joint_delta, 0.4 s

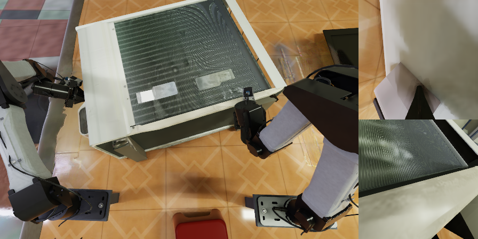R joints 27 123 24 50 35 6, 336 -247 267, 75 -26 -61, -4 -94 35, 0. L joints 30 167 120 -72 47 12, 404 403 208, 8 -80 -59, 49 -49 72, 0. Camera 54 0 887, 36 2 -93, 3 -100 -1

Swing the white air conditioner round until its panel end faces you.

R450495511505594492500 L459527464470503502500
